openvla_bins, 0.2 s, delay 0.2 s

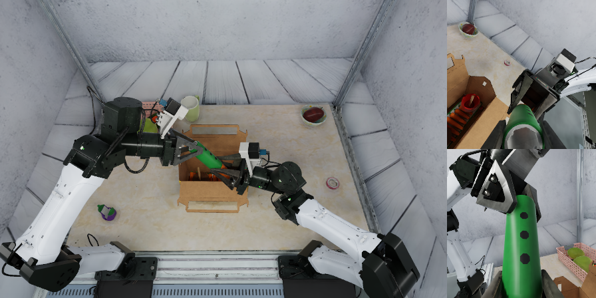R -20 44 679, -96 -27 -6, 17 -74 65, 35. L -68 -3 639, 91 6 40, 35 36 -86, 35. Camera 950, -2 -55 -83

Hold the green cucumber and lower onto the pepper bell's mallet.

128 127 127 128 128 129 166 128 129 127 128 128 126 0
